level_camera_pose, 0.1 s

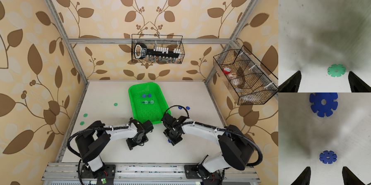R 205 851 295, -4 100 2, 52 3 -85, 54. L -13 864 272, 1 100 1, 89 -1 45, 83. Camera 882, 0 77 64, 100 0 0
R551713324496600502552503415054 L497716318501600501589499545083

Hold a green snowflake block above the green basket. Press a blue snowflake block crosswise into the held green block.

R553716324499600501551501414054
